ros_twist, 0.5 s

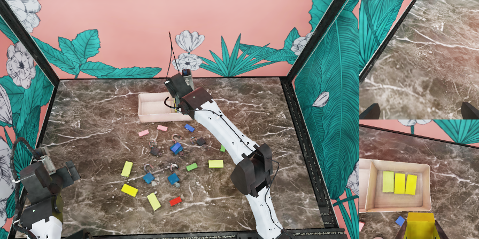R 498 -65 173, 62 -17 -76, 0 -98 22, 28. L 247 411 139, 68 31 -67, 41 -91 0, 91. Camera -10 3 920, 49 -2 -87, -3 -100 0

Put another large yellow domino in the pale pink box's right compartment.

right_twist: {linear: {x: 0.090, y: -0.028, z: -0.068}, angular: {x: 0.01, y: 0.00, z: 0.00}}
right_gripper: {position: 0.016}
left_twist: {linear: {x: 0.000, y: 0.000, z: 0.000}, angular: {x: 0.00, y: 0.00, z: 0.00}}
left_gripper: {position: 0.091}
